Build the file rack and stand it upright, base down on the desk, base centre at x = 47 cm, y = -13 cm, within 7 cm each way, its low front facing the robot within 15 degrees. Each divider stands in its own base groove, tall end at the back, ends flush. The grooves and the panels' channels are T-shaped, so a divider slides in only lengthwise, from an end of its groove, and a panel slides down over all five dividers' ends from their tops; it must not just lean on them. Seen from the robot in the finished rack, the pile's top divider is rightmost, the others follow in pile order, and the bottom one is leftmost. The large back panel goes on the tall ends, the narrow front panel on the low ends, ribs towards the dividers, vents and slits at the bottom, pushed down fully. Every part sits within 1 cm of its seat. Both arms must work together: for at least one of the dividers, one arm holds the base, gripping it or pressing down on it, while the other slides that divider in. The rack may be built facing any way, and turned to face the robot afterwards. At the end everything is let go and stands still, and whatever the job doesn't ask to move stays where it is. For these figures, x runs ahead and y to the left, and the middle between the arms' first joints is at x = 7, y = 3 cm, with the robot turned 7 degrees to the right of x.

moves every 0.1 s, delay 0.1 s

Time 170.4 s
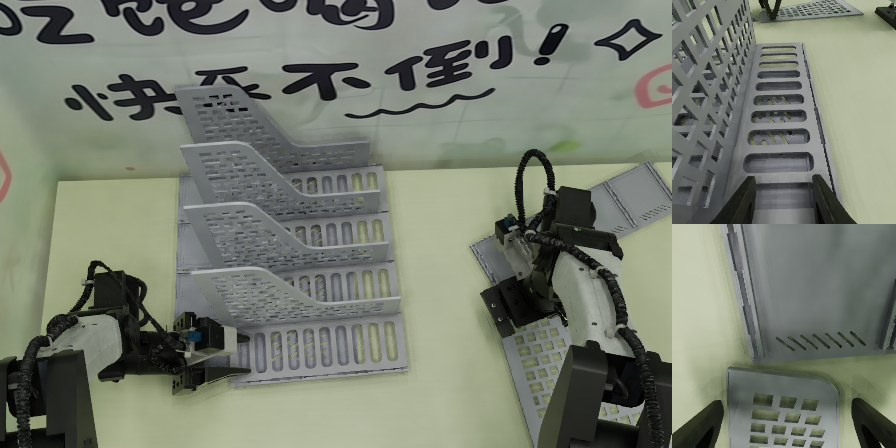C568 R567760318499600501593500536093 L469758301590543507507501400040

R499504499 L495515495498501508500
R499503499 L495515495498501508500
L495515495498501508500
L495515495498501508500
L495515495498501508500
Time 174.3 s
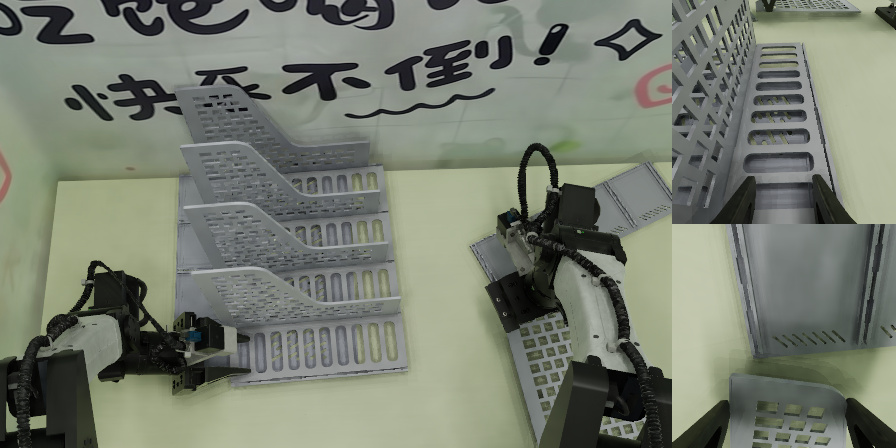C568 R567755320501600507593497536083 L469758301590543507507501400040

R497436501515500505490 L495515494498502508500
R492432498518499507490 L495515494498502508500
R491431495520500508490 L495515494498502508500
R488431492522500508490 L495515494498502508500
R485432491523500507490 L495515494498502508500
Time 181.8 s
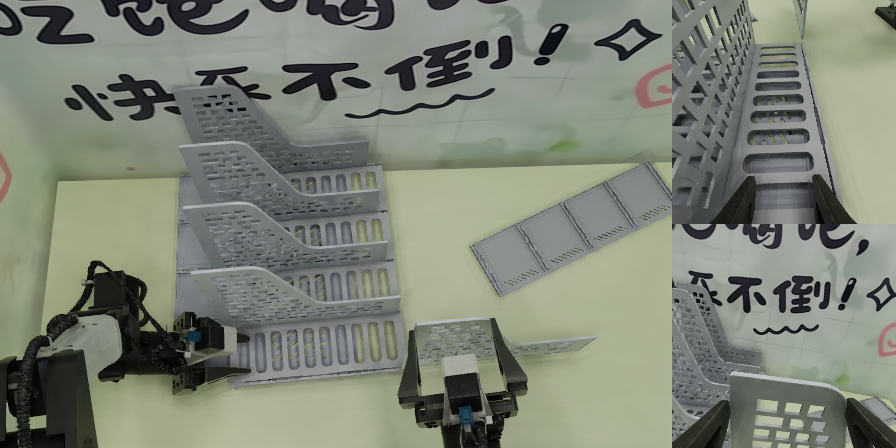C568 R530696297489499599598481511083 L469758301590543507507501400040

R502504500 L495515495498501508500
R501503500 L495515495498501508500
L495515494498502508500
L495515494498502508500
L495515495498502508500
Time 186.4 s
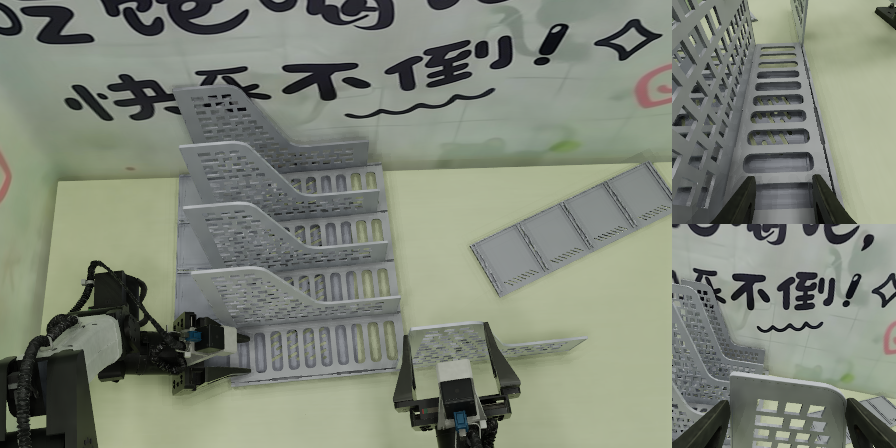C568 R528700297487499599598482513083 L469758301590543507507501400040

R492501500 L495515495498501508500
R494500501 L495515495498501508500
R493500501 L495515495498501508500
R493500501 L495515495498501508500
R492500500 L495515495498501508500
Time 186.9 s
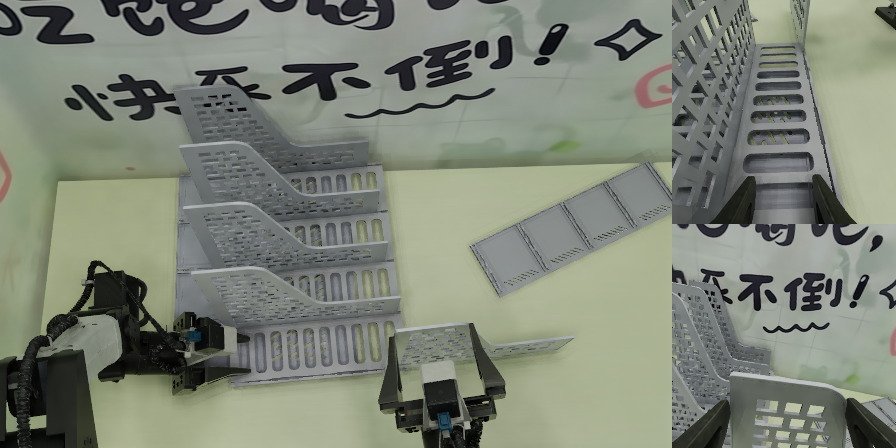C568 R525700297486499599598482513083 L469758301590543507507501400040

R495500500 L495515495498501508500
L495515495498501508500
L494515495498501508500
L494515495498501508500
L495515494498502508500
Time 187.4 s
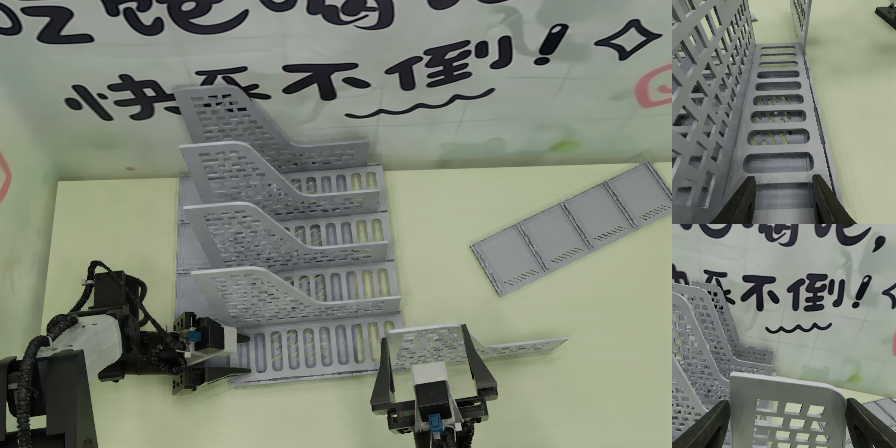C568 R523700296487499599598482513083 L469758301590543507507501400040

L495515494498502508500
L495515494498502508500
L495515494498502508500
L495515494498502508500
L495515494498502508500
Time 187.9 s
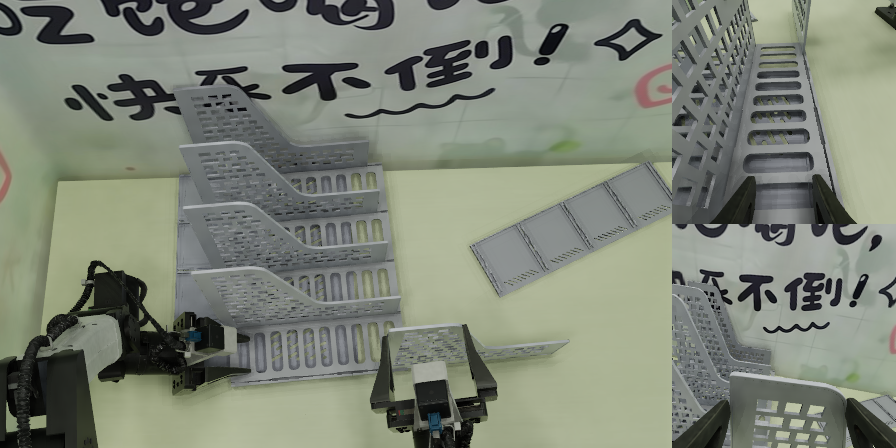C568 R523700297489499599598483511083 L469758301590543507507501400040

L495515494498502508500
L495515494498502508500
L495515494498502508500
L495515494498502508500
R497499498500499500490 L495515494498502508500
R493499497 L495515494498502508500
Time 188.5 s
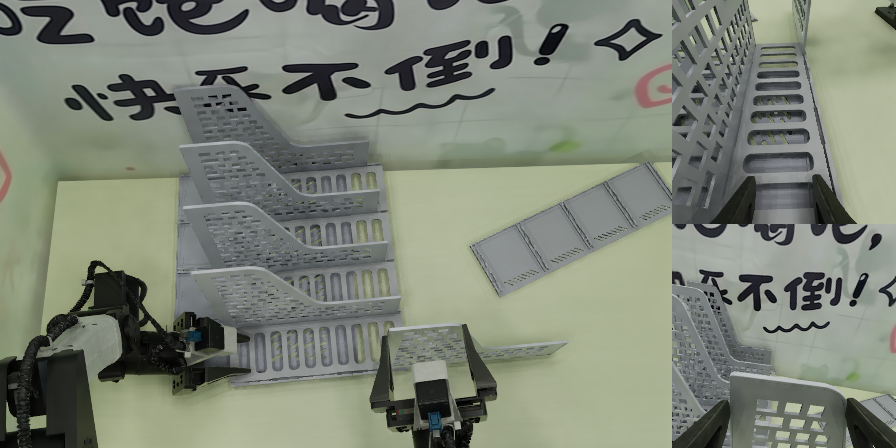C568 R523700297489499599598483511083 L469758301590543507507501400040

R490499497 L495515494498502508500
R488499498 L495515494498502508500
R487499498 L495515494498502508500
R487499499 L495515494498502508500
R488499499501502502490 L495515494498502508500
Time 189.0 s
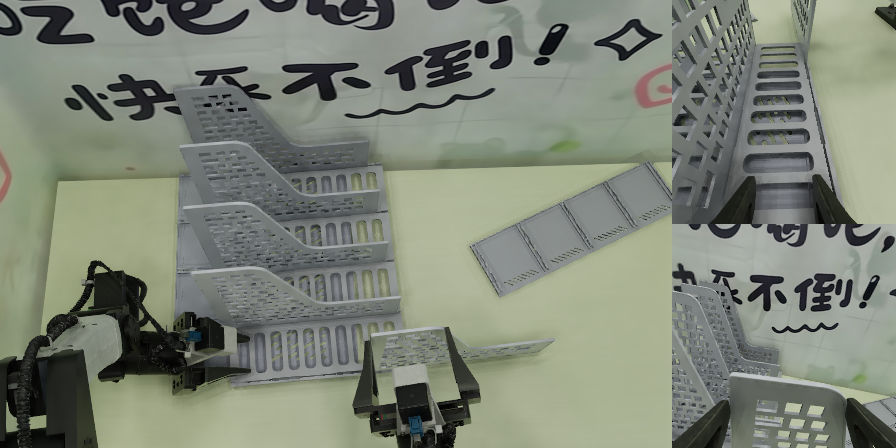C568 R518700295486500599597482513083 L469758301590543507507501400040

R488499499501502502490 L495515494498502508500
R488499499501502502490 L495515494498502508500
R488499499 L495515494498502508500
R488498498 L495515494498502508500
R490498498 L495515494498502508500
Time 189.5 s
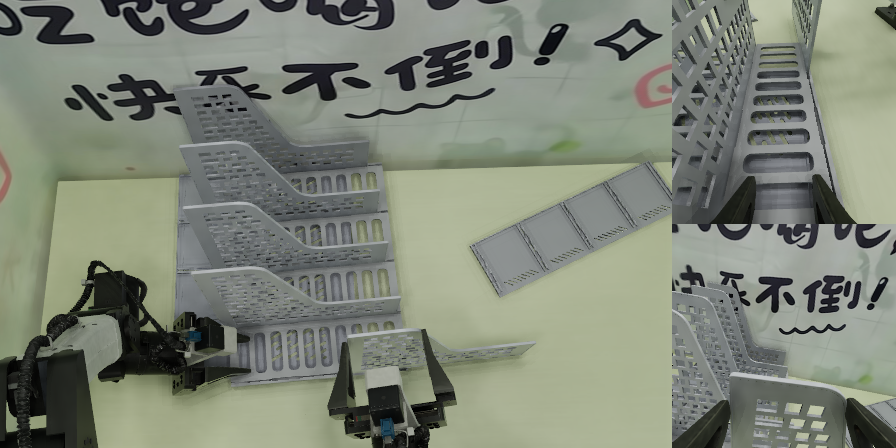C568 R512700295487500599598482512083 L469758301590543507507501400040

R491498499 L495515494498502508500
R492498499 L495515494498502508500
R493498499 L495515494498502508500
R493498499 L495515494498502508500
R494498499 L495515494498502508500
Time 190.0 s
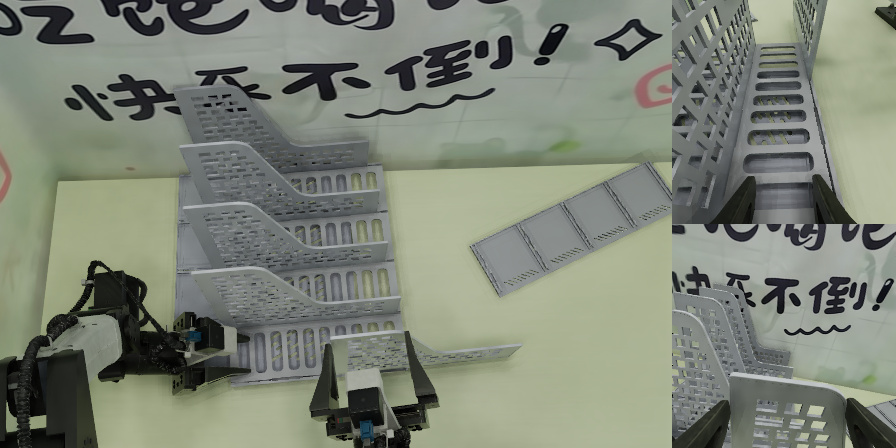C568 R507700294488500599598482512083 L469758301590543507507501400040

R496498499 L495515494498502508500
R499498499 L495515494498502508500
L495515494498502508500
L495515494498502508500
L495515494498502508500
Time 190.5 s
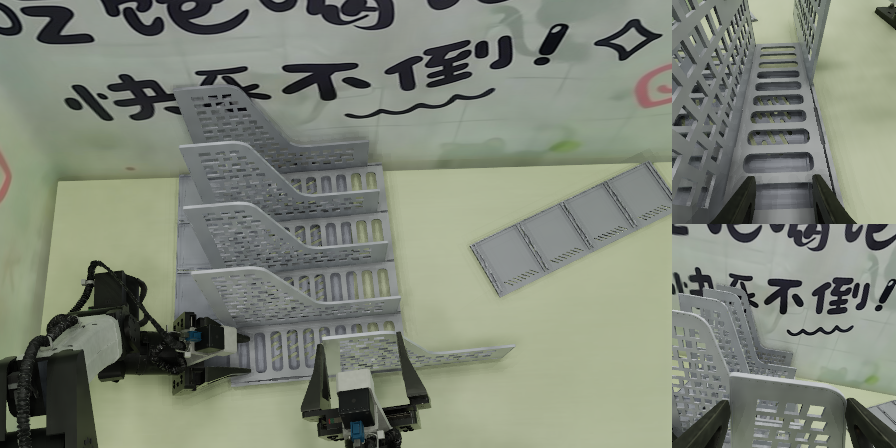C568 R505700294488500599598482512083 L469758301590543507507501400040

L495515494498502508500
L495515494498502508500
L495515494498502508500
R491501499 L495515494498502508474
R482501498 L495515494498502508474
R474500497 L495515494498502508485
R470498498 L495515494497502508500
R470498498 L495515494497501508500
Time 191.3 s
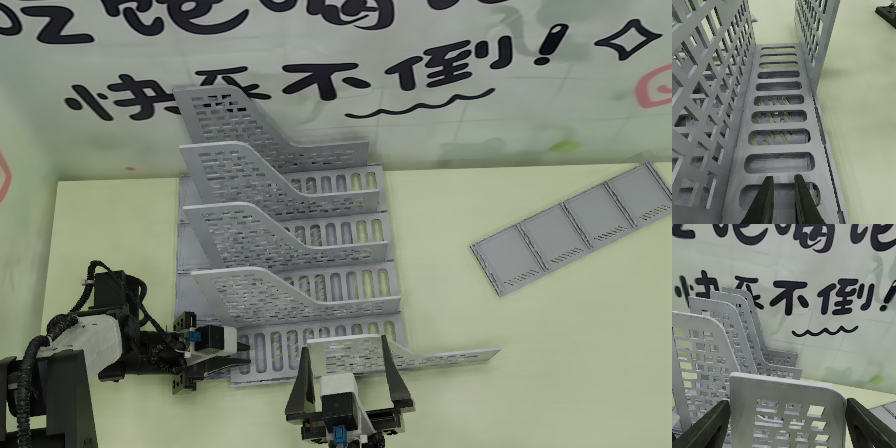C568 R500700293488499599598483511083 L469758301590543507507502400015

R470501498 L495515494497501508500
R470501497 L495515494497501508500
R469500497 L495515494497502508500
R470500498 L495515494497502508500
R470500498 L495515494497501508500
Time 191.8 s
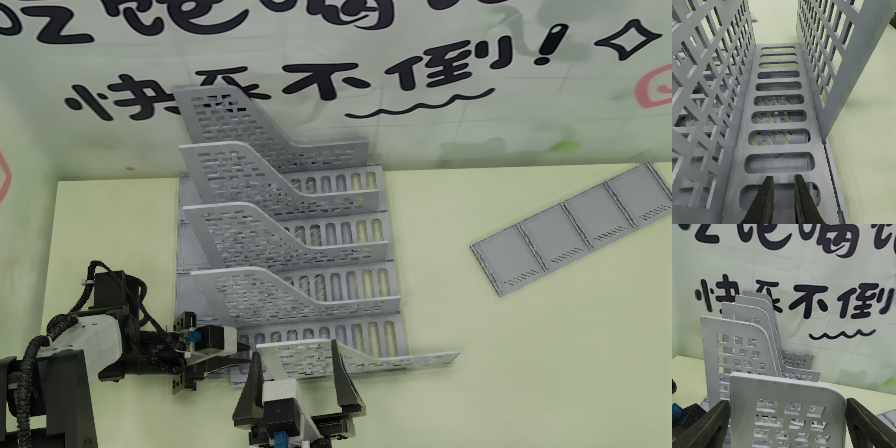C568 R487700292488499599598483512083 L469758301590543507507502400015

R480501499 L495515494497501508500
R481500499 L495515494497502508500
R482501499 L495515494497502508500
R480500499 L495515494497501508500
R485500499 L495515494497501508500
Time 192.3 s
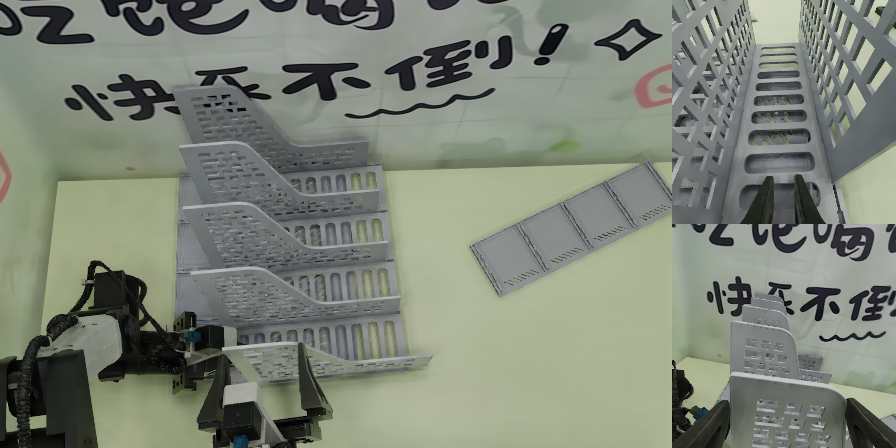C568 R478700291489499599598483511083 L469758301590543507507502400015

R487501499 L495515494497501508500
R485501499 L495515494497502508500
R483501499 L495515494497501508500
R481501499500496500490 L495515494497501508500
R479500498500495500490 L495515494497501508500
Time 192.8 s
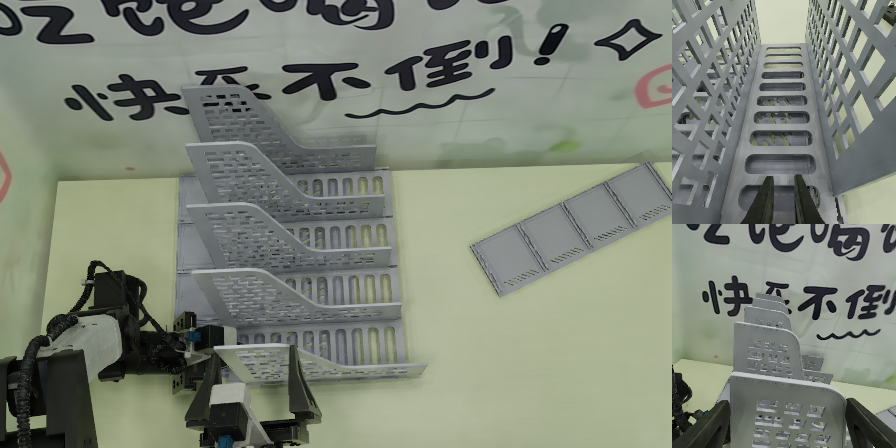C568 R477700291494499600598483506083 L469758301590543507507502400015

R477500498500494500490 L495515494497501508500
R478500498500493500490 L495515494497502508500
R480501498500493500490 L495515494497502508500
R481501498500492500490 L495515494497501508500
R482501498500492500490 L495515494497501508500
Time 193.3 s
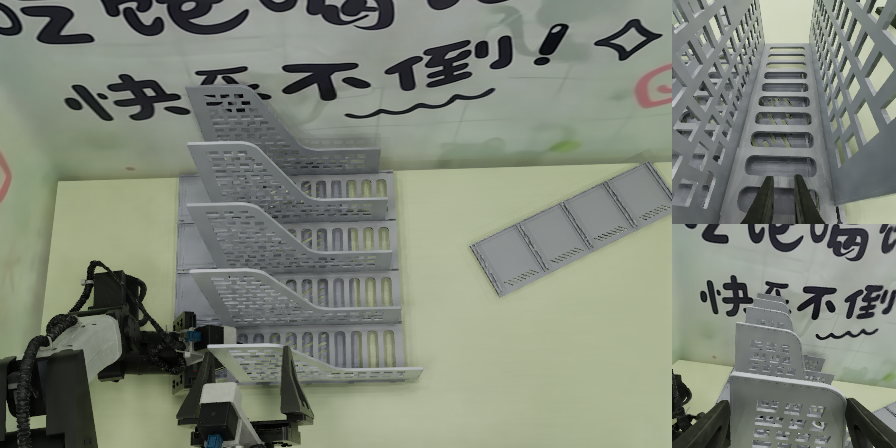C568 R475700291496499600598482504083 L469758301590543507507502400015

R482501498500492500490 L495515494497501508500
R483501498500492500490 L495515494497501508500
R484501498500492500490 L495515494497501508500
R489501498500494500490 L495515494497502508500
R492501498500495500490 L495515494497501508500
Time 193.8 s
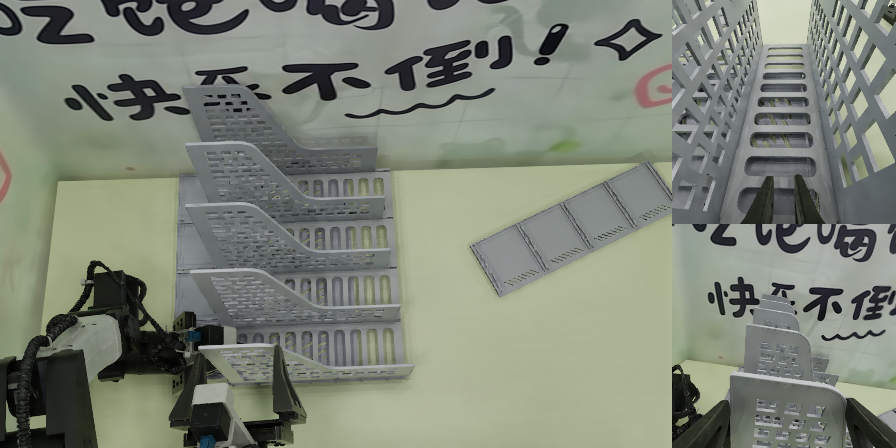C568 R473700291493499600598483507083 L469758301590543507507502400015

R493501498500496500490 L495515494497501508500
R493501498500496500490 L495515494497501508500
R494500498500496500490 L495515494497501508500
R494501499500497500490 L495515494497501508500
R495501499 L495515494497502508500
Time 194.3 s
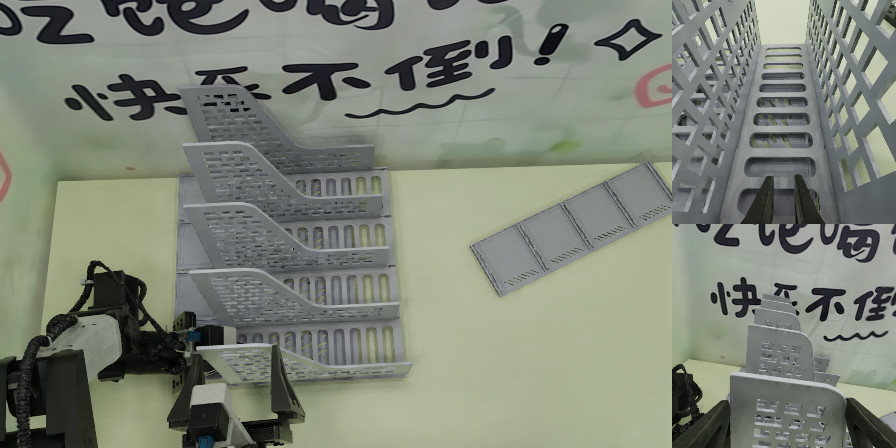C568 R472700291492499600598483508083 L469758301590543507507502400015

R495501499 L495515494497501508500
R496500499 L495515494497501508500
R496501499 L495515494497501508500
R497501499 L495515494497501508500
R497501499 L495515494497501508500
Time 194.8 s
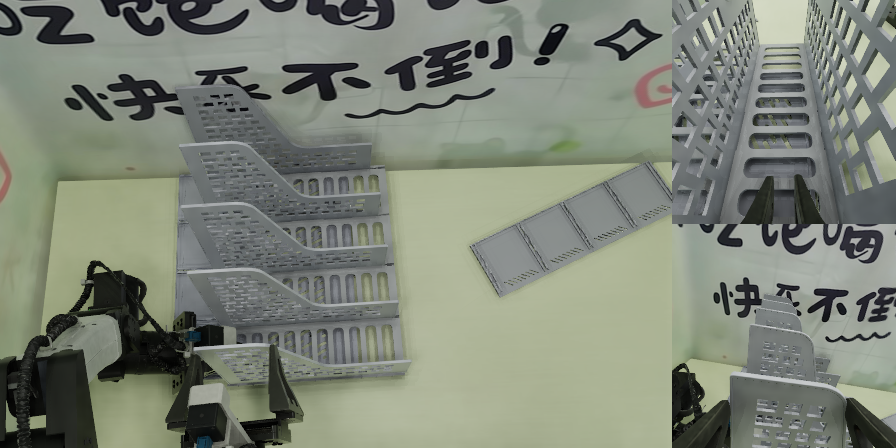C568 R471700291491499600598482509083 L469758301590543507507502400015

R498501499 L495515494497501508500
R498501499 L495515494497501508500
L495515494497501508500
L495515494497501508500
L495515494497501508500
L495515494497502508500
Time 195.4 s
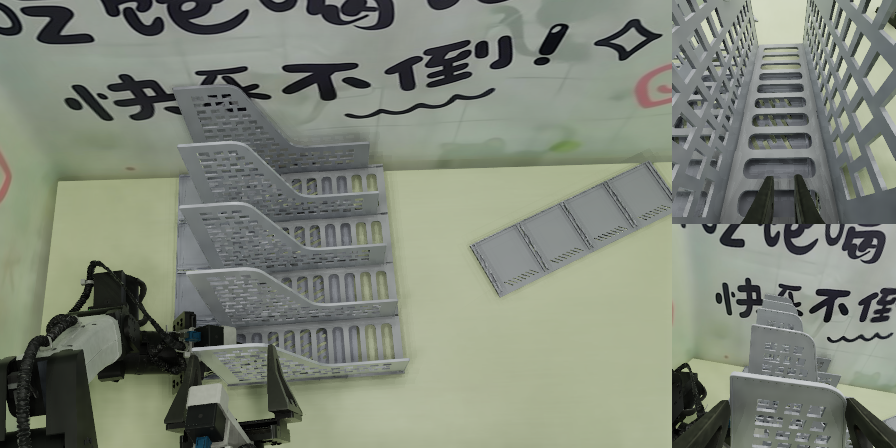C568 R471700291490499599598482510083 L469758301590543507507502400015

L495515494497502508500
L495515494497501508500
L495515494497501508500
R502500499500501500514 L495515494497501508500
R503500499500502500512 L495514494497501508500
R505500497500503500509 L495512495498501507500
R511499497500506499500 L496509496499501507500
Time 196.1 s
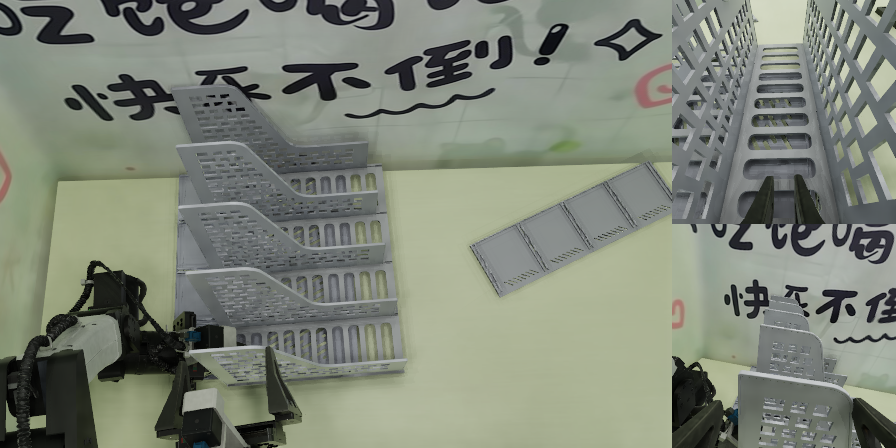C568 R469700290486499599598484513093 L469758301590543507507502400015

R513499493500506499500 L497505497501501506500
R516498489500507499500 L497500499502501505500
R525501489498505497500 L496496501504500504500
R533504492497504495500 L496491502505500504500
R536504499497505495500 L497492502505500503500
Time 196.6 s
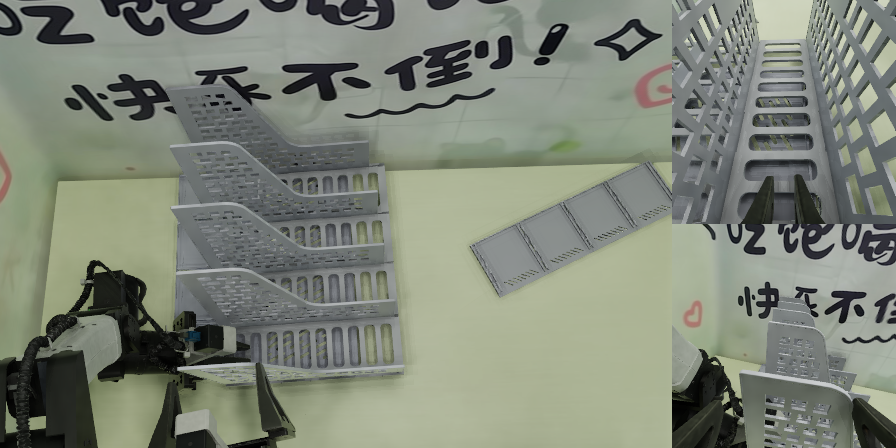C568 R467699284480500598597485520093 L469758301590543507507502400015

R539507504498505494460 L495490502504500503500
R540509508498507492460 L493488502503499502500
R543510510499508492470 L491487502503499503500
R542505511500509493490 L490487502502499503500
R542505512501510494495 L491486502502499502500
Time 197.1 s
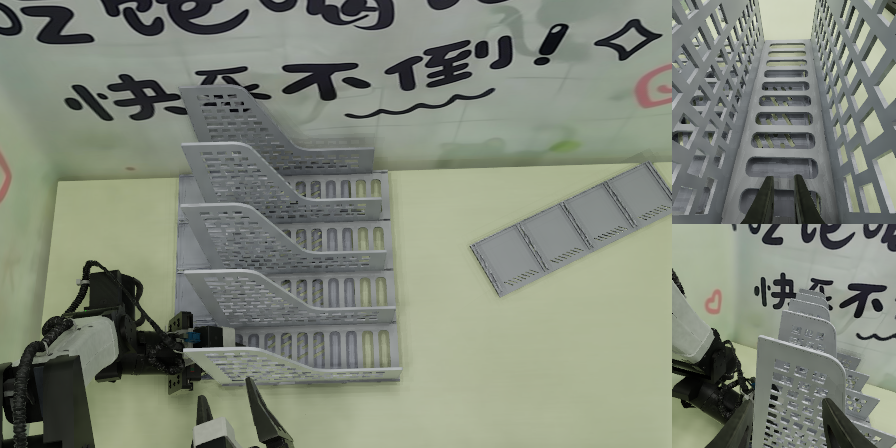C568 R470701281468506594593484533048 L467758301588546508507503400015

R542503513501511494500 L491485503503499502500
R542502513501512494500 L491484504503499502500
R542501513502512495500 L492483504503499502500
R540501514503513495500 L494483505504499501500
R537501515504515495500 L496483505504500500500
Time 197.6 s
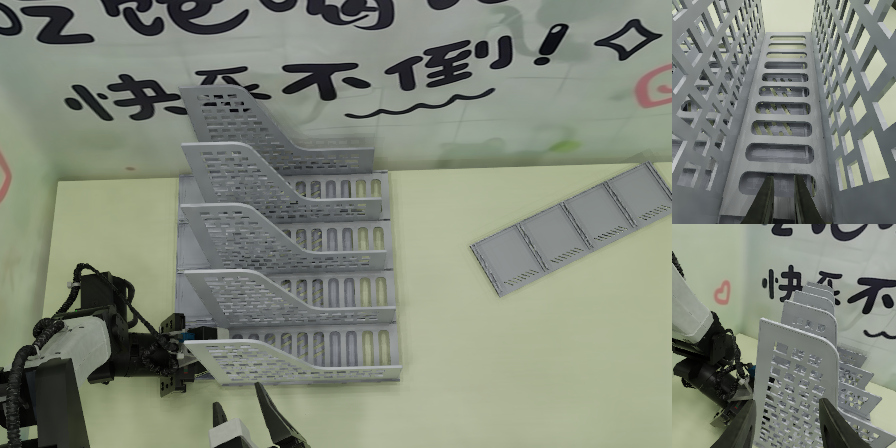C568 R473703280461510592590483540046 L464758300587549508509502400015

R535499516504516496500 L498483505504500499500
R534497516504516497500 L498483505504500499500
R535497517504517497500 L499483505504500499500
R535495517505517498500 L499483505504500499500
R533495515505516498500 L499483505504499498500
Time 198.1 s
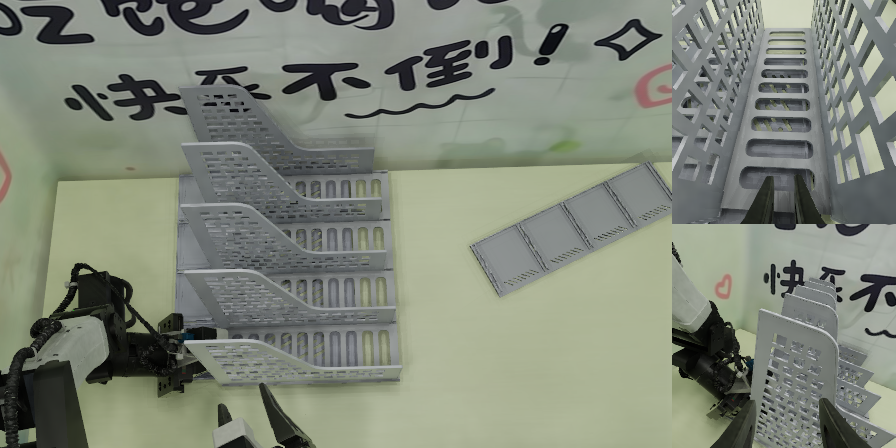C568 R474704281461512591589481541046 L463758300586551508508502400015

R528495512505515498500 L501486504503499497500
R521493508504513499500 L502491502501500497500
R516493506504511499500 L503495501500500497500
R512494504503508500500 L503496501500500497500
R509495503502506500500 L503498501500500497500
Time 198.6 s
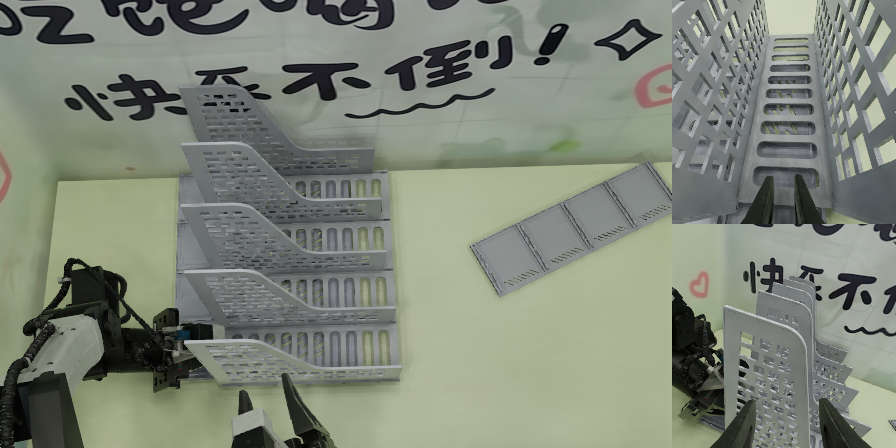C568 R480704283470510595592478532046 L463754302585551510509505401015

R506496502501504501500 L502499500
R503497501
hold
hold
R498499500 L500502500
